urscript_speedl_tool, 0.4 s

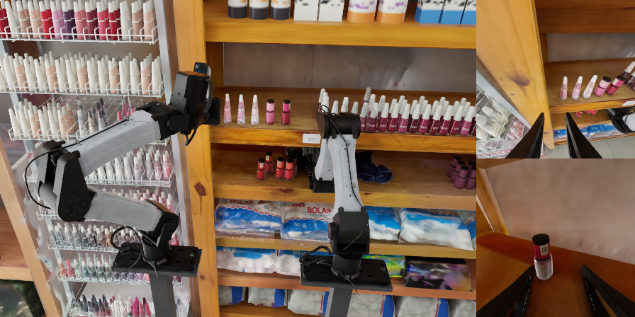R 216 717 1225, -28 6 96, 96 -1 28, 69. L -79 437 976, 18 26 95, 98 -1 -18, 32. Camera 749, 0 53 85, 100 0 0

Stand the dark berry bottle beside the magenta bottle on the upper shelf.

speedl(in_tool([0.004, -0.016, 0.034, 0.02, 0.01, 0.00]), a=5) # right
rq_move(65) # right
speedl(in_tool([0.000, 0.000, 0.000, 0.00, 0.00, 0.00]), a=5) # left
rq_move(166) # left
